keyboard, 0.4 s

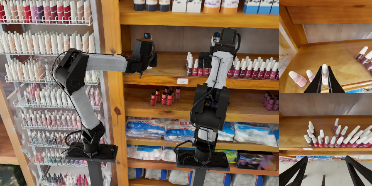R 321 430 947, 5 53 85, 100 2 -7, 95. L 48 439 1058, 21 19 96, 98 0 -21, 15. Camera 749, 0 53 85, 100 0 0

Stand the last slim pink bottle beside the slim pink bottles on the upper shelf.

L> f14 k1 j1 x15
